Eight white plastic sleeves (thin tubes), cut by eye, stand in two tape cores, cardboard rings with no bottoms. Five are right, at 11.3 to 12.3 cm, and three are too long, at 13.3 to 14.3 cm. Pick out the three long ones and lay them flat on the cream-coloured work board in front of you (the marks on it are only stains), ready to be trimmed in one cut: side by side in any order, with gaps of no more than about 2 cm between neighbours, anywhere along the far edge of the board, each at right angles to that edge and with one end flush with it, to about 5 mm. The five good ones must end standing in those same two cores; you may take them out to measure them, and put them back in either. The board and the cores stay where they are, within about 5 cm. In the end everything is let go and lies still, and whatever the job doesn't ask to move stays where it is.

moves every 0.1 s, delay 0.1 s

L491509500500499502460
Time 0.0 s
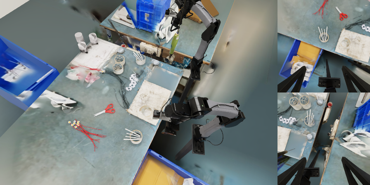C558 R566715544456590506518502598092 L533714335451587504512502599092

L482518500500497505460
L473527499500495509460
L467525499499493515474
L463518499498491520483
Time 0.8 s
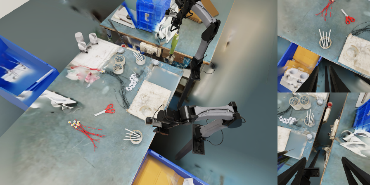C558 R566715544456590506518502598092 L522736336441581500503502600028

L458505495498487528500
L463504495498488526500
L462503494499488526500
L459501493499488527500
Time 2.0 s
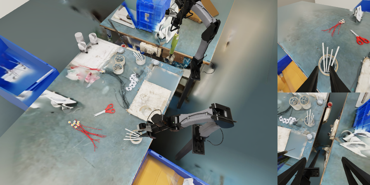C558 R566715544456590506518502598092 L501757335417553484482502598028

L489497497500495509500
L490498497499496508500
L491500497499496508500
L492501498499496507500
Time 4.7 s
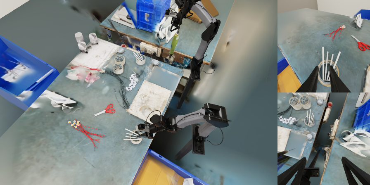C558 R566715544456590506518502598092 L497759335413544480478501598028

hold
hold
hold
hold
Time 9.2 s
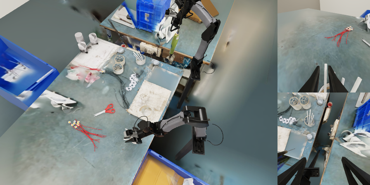C558 R566715544456590506518502598092 L479768329413543477475501597023

L495498502
L496499502
L496499502
L496499501500502499495
L496499501500502499495
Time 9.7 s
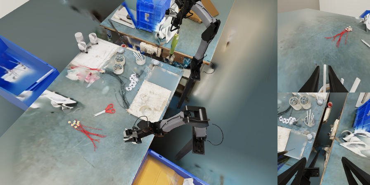C558 R566715544456590506518502598092 L479767329412543477475501597022

L496499502500502499494
L496499502500502499494
L496499501500502499494
L496498502500502499495
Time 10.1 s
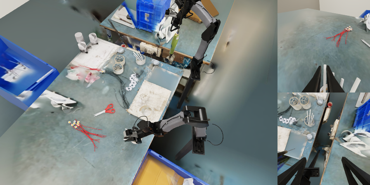C558 R566715544456590506518502598092 L479767329413543477475501597013

L496498502500502499495
L496498502500502499495
L496498502500502499495
L496498502500502499495
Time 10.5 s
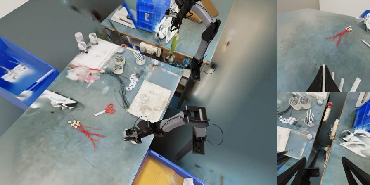C558 R566715544456590506518502598092 L479767329413543477475501597005

L497499501
L498501501
L494490499501501499507
L489478497
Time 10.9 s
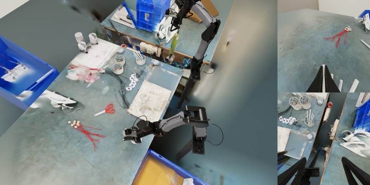C558 R566715544456590506518502598092 L477767330413544478477501597005

L484457501500502499500
L483442504
L494449518500503496500
L506459531500505494500
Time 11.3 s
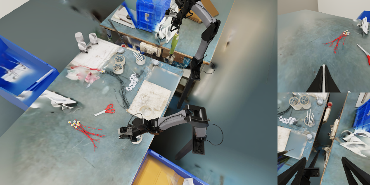C558 R566715544456590506518502598092 L469754330412544479478501597005

L517473540500506492500
L516485533500505493500
L517490530500503494500
L517489529499503494500
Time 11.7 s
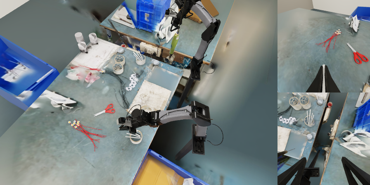C558 R566715544456590506518502598092 L472751342415550487487503599005

L517485536499503495500
L513480529
L514481528500502498500
L515485526500501496500
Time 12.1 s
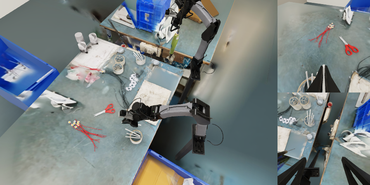C558 R566715544456590506518502598092 L475752355419558493495505600005

L516486532500502495500
L514486526500501497500
L515492527499502495500
L516498526499502493500
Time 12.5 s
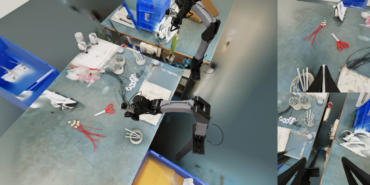C558 R566715544456590506518502598092 L478751365422562499502505600005

L515499532499503492500
L513502526499502494500
L514510527498503491500
L515516527497503489500
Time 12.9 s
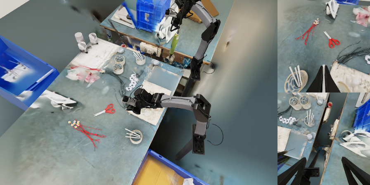C558 R566715544456590506518502598092 L481750376425566504510505599005

L515516534497505488500
L514512528498504491500
L516514528499504490500
L516515529499504489500
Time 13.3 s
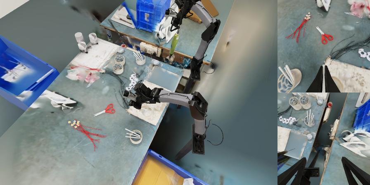C558 R566715544456590506518502598092 L484753387432573507517507598005

L517517537499506488500
L516515531499505490500
L518517530499505489500
L517519529499505489500
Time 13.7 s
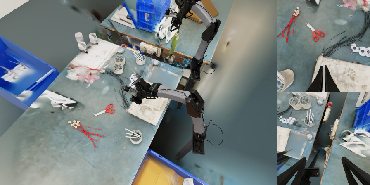C558 R566715544456590506518502598092 L487756397438578511525506597005

L517520535499505489500
L517518529499504490500
L519520529499504490500
L518521528499504490500
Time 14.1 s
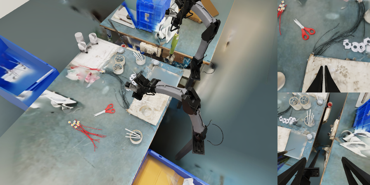C558 R566715544456590506518502598092 L490761408445582514532505594005

L518524533499504489500
L517521527499503491500
L518524527499503491500
L518526526498503491500
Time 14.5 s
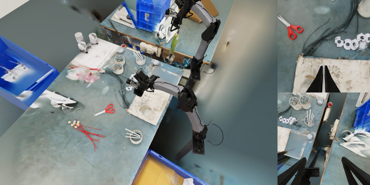C558 R566715544456590506518502598092 L493767419452586517539503592005

L516527529499502492500
L516525524498502492500
L516524519498500493500
L513520514499499495500
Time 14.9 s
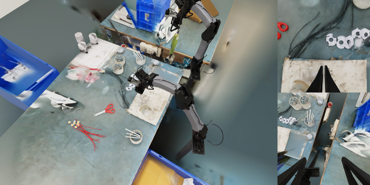C558 R566715544456590506518502598092 L495773427457588518542502591005

L511519512499498496500
L510518511499498497500
L508516511499498498500
L507514509
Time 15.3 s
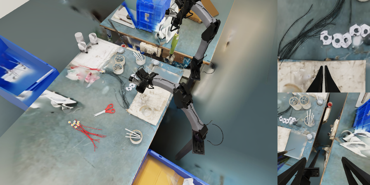C558 R566715544456590506518502598092 L498778432460590518543501590005

L504511508
L503509507
L502509508
L502509508
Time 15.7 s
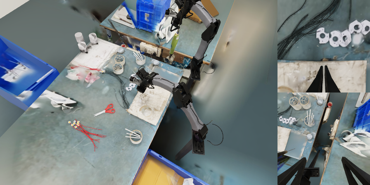C558 R566715544456590506518502598092 L499780433461590518543501590005

L501507507
L500506505
L499503503
L499503502
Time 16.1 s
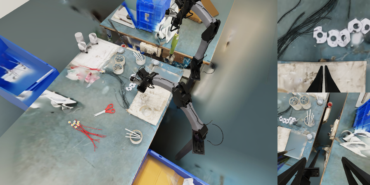C558 R566715544456590506518502598092 L500782435461590518543501590005

L499503502
L499503502
L499503501
L499503501
L499503502
L499503502
L499503501
L500503501
L500504501
L500504501
L500504501
L500504501
L500504501
L500504501
L500504501
L500504500
L499503499
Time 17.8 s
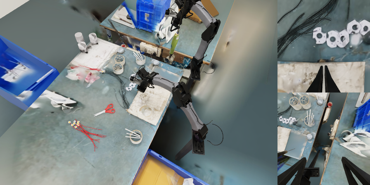C558 R566715544456590506518502598092 L500782436461590518543500590005

L499502498
L498501498
L499501498
L499501498
L499501498
L499501498
L499504498
L500507498499500500500
L501510498
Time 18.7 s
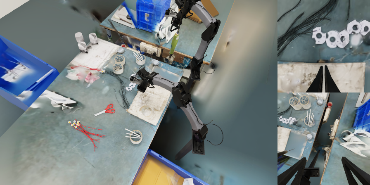C558 R566715544456590506518502598092 L500782436460590518542500591005

L503513498499501500500
L504514497
L505513496
L504509496
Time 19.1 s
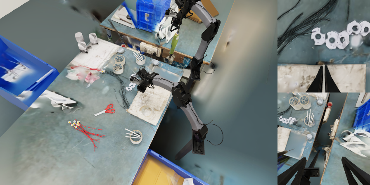C558 R566715544456590506518502598092 L500784437459589519542500591005

L503507496
L504508495498501499500
L504508495497501498500
L504508494497501498500
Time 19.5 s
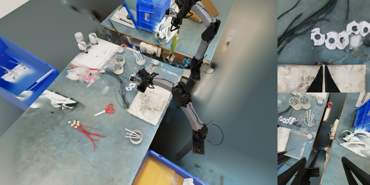C558 R566715544456590506518502598092 L499784437459589520542499591005

L504508494497501498500
L504507494497501498500
L504507494497501498500
L504507495497501498500
L504507494497501498500
L504507494497501498500
L504507494497501498500
L504506495498501498500
L504506495498501498500
L504506495498501498500
L504507495497501498500
L504506495497501498500
L504506495
L504506495
L504505495
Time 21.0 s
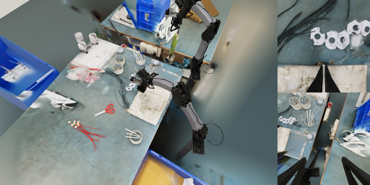C558 R566715544456590506518502598092 L500784437459589519542500591005

L504505495
L504505495
L504505495
L504505495
L504505495
L503504496
L502504497
L501503498
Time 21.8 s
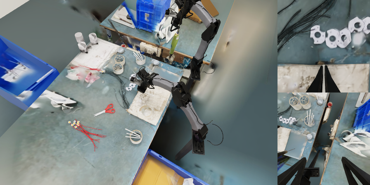C558 R566715544456590506518502598092 L500785436460590518543500590005

L501502498
L501502498
L501502498
L501502498
L501502498500500500514
L501502499500500500507
hold
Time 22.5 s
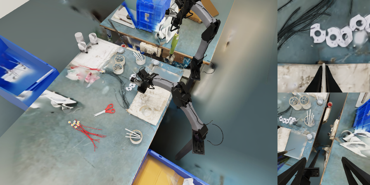C558 R566715544456590506518502598092 L501786436461590518543501590012

L499498500
L499498501
L499498501
L499498501
L499488501
L499478501
L499464498502499502500
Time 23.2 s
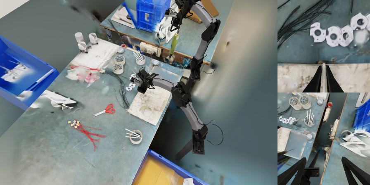C558 R566715544456590506518502598092 L501786435461590517543501590013

L498450495502499503500
L495434484505498507515
L493417473507497512515
L493422478508498512509
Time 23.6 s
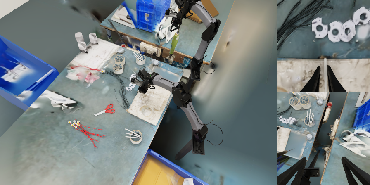C558 R566715544456590506518502598092 L503783432463592515543503590023

L488431473508497514500
L486448469507496514500
L490460461505496513500
L486456460507496516500
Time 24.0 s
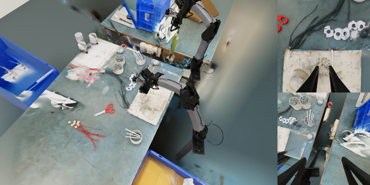C558 R566715544456590506518502598092 L505770421458589516541504591027

L482449462510496519500
L481446464511496521500
L481449464511496522500
L481453464511496522500
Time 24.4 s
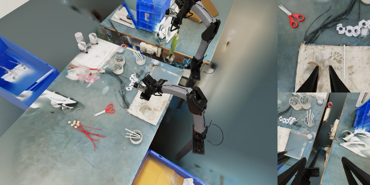C558 R566715544456590506518502598092 L505765408450585517538504592027

L482457463510496522500
L481458462510496522500
L482459462511497523500
L483459462511497523500
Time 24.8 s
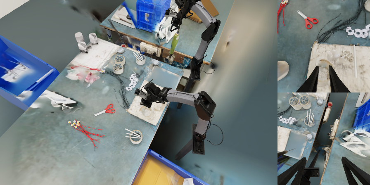C558 R566715544456590506518502598092 L504763393441579517534505594027

L483461463511498523500
L483461466511499523500
L484462468511500523500
L485464468511501522500
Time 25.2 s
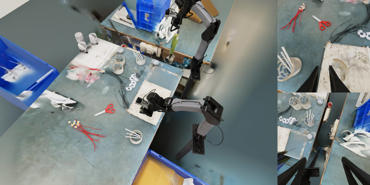C558 R566715544456590506518502598092 L503762377431571515527506596027

L486465468511502523500
L486465468511502523500
L486467468510502522500
L486466469509503522500
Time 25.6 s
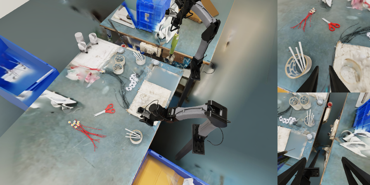C558 R566715544456590506518502598092 L503764362424564515522503597027

L486466472508504522500
L487465483507504520500
L488465488505505519500
L488465491505505518500
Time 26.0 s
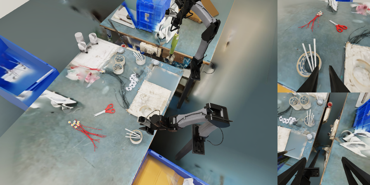C558 R566715544456590506518502598092 L502766351420558516520501598027

L490469488504505516500
L490471489504504515500
L491472493503504514500
L491474496503504513500
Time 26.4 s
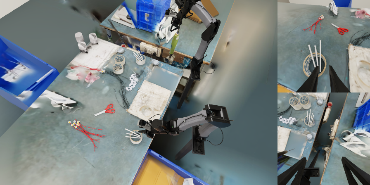C558 R566715544456590506518502598092 L501764345417553517520500598027

L492476496502504512500
L492477495502504512500
L493479495502504511500
L493481495502503510500
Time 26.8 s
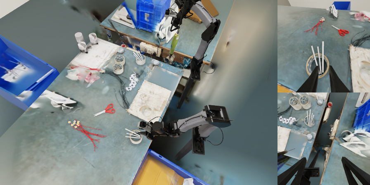C558 R566715544456590506518502598092 L501764343415550518521500598027

L493481498502503510500
L493481501502503509500
L493480502502503509500
L493480502501503509500
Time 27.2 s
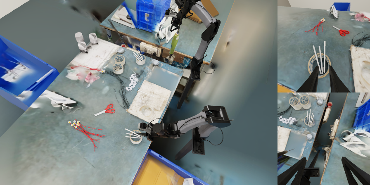C558 R566715544456590506518502598092 L501764342415549518521500598027

L493480502501503509500
L493480502501503509500
L493480502502503508500
L493480502502503508500
L493481502502503508500
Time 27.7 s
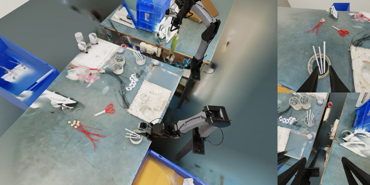C558 R566715544456590506518502598092 L501764342415549519521500598027

L493481501502502508500
L493480501502502508500
L493480501501502508500
L493480501501502508500
L493480501501502508500
L493480501502502508500
L493480501502502509500
L493481501501502508500
L494482501501502508500
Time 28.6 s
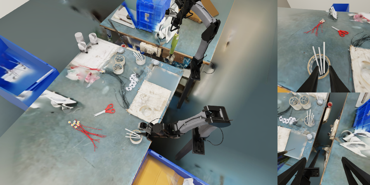C558 R566715544456590506518502598092 L500763342415548519522500598027

L495483501501502507500
L495484501501502507500
L495484501501502506500
L495484500501501506500
L495484500501501506500
L495484500501501506500
L495484500501501506500
L484478506501502509495
L473472512501503511495
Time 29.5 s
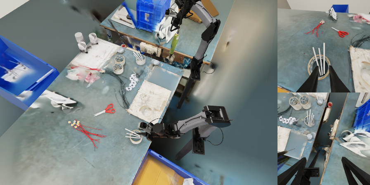C558 R566715544456590506518502598092 L500763342414547520522500597026

L459473515501502511500
L450474516501501511500
L451478516501500510500
L460488511502499508500
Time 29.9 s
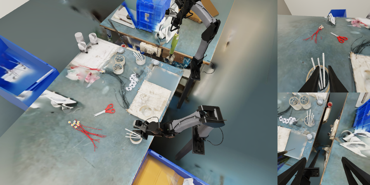C558 R566715544456590506518502598092 L490759345412542523525501597023

L466496507501497507500
L474504504501497505500
L479505504501497504500
L483498503501497504500
